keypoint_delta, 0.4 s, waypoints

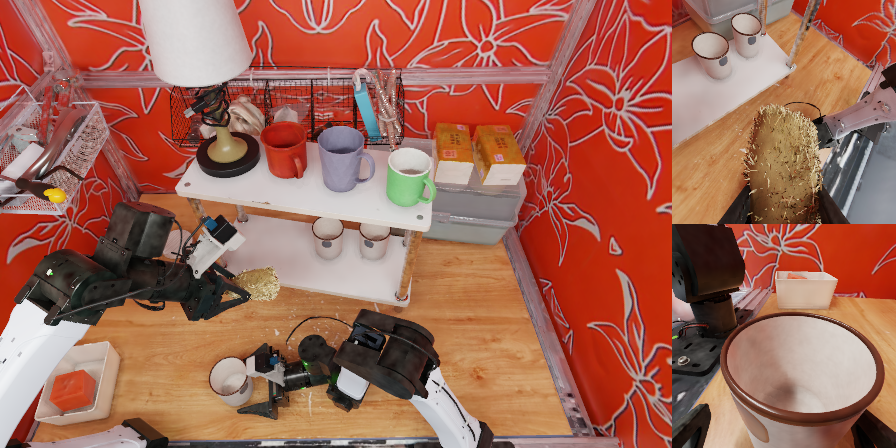R -199 834 260, -98 14 -14, -15 -1 99, 93. L -166 553 328, 67 68 30, 58 -22 -79, 39. Camera 882, -1 76 64, 100 1 0

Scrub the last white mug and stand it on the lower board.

R483500501495498502501500512 L500500500494502508505498492
